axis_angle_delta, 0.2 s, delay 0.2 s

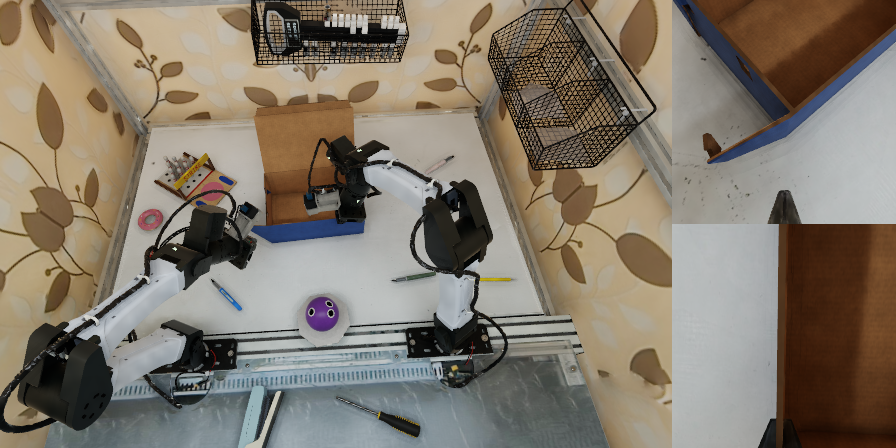R 304 -64 89, -7 27 -96, 100 7 -5, 3. L 253 163 89, 49 -41 -77, -61 -79 3, 0. Camera -141 -33 889, 48 -2 -88, -6 -100 -1

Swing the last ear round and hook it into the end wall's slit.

right gripper: 0.0
left position: 0.7 0.5 0.3; rotation: 0.61 -0.55 0.57 2.0
